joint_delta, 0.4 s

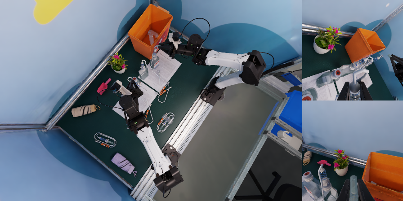R joints 4 80 46 31 -22 -1, 431 -215 281, 90 43 -5, 43 -90 -1, 10. L joints -23 91 74 -5 22 -34, 424 57 284, 65 -68 -35, -37 -68 63, 17. Camera 211 167 941, 11 -14 -98, -80 -60 0

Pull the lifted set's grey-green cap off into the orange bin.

R447611618490458493495 L489536475593489592483
